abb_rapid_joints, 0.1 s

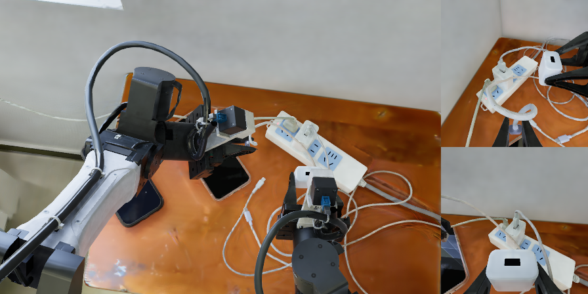R joints 36 90 20 49 30 10, 345 -79 104, 95 8 -31, 9 -100 1, 43. L joints -9 107 61 -6 58 46, 387 23 117, 19 -88 -43, -97 -22 2, 12. Camera 165 35 846, 28 4 -96, 13 -99 0
T_ROB_R: MoveAbsJ [36.1,90.3,20.0,48.8,29.9,10.2], vmax, fine, tool0;
T_ROB_R: g_MoveTo 42.6;
T_ROB_L: MoveAbsJ [-9.2,107.5,61.4,-6.4,58.0,46.0], vmax, fine, tool0;
T_ROB_L: g_MoveTo 11.7;

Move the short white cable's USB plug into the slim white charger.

T_ROB_R: MoveAbsJ [37.5,97.9,28.8,43.3,48.3,18.2], vmax, fine, tool0;
T_ROB_R: g_MoveTo 0.0;
T_ROB_L: MoveAbsJ [-9.3,107.7,61.8,-6.6,58.5,46.2], vmax, fine, tool0;
T_ROB_L: g_MoveTo 0.0;
